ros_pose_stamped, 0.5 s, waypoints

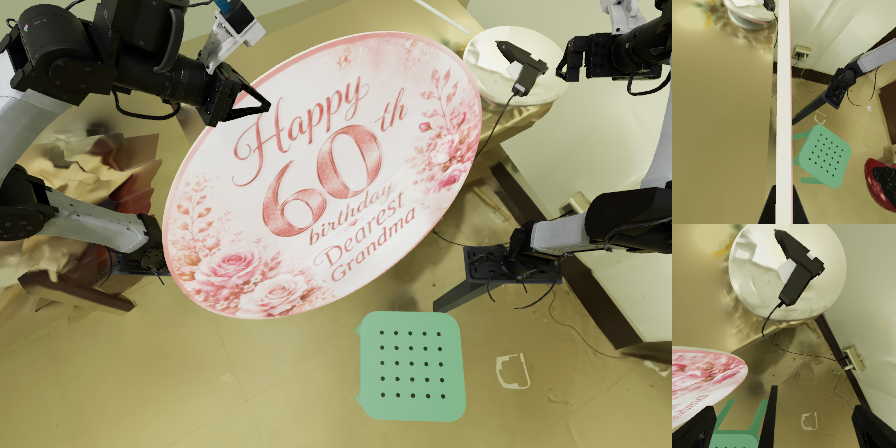R 275 -442 314, 48 0 -88, 3 -100 2, 95. L 137 111 383, 21 -72 -66, -81 -50 30, 6. Camera -224 -14 839, 35 2 -94, 2 -100 -1
right_pose: {position: {x: 0.2748, y: -0.4418, z: 0.3137}, orientation: {x: 0.969, y: 0.015, z: 0.248, w: 0.005}}
right_gripper: {position: 0.0946}
left_pose: {position: {x: 0.1367, y: 0.1109, z: 0.3825}, orientation: {x: 0.823, y: -0.390, z: 0.272, w: 0.310}}
left_gripper: {position: 0.0062}

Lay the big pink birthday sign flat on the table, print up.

left_pose: {position: {x: 0.1783, y: 0.2030, z: 0.4860}, orientation: {x: 0.809, y: -0.241, z: 0.298, w: 0.446}}
left_gripper: {position: 0.0000}
